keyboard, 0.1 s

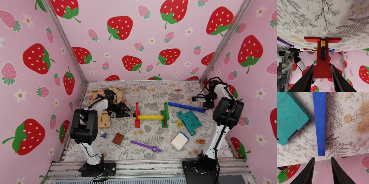R 526 827 516, 5 100 -4, 28 3 96, 43. L -72 790 443, 77 63 4, -5 1 100, 44. Camera 893, 0 78 63, 100 0 0

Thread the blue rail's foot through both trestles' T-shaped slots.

R> x1
